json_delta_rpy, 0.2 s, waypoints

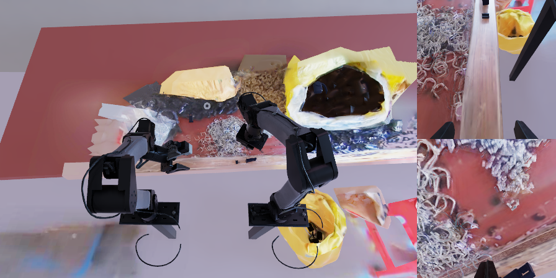R 247 -133 48, 1 1 -100, -50 -87 -1, 1. L 182 105 54, 5 -78 -62, -100 -6 0, 58. Camera -179 13 939, 46 1 -89, 1 -100 0

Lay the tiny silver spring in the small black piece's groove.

{"right": {"position": {"x": -27.1, "y": 11.9, "z": 10.3}, "rotation": {"roll": -0.7, "pitch": 0.7, "yaw": 13.4}, "grip": 0.00}, "left": {"position": {"x": 0.1, "y": 0.0, "z": 0.0}}}
